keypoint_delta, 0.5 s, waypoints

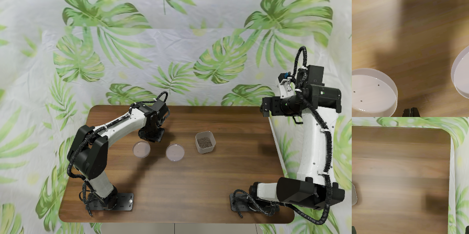R 362 612 422, -2 88 47, 100 1 2, 94. L -117 837 404, 2 100 3, 95 -1 -31, 1. Camera 919, -1 84 54, 100 2 0

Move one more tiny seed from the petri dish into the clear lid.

R500500500 L607545480488500492496499487
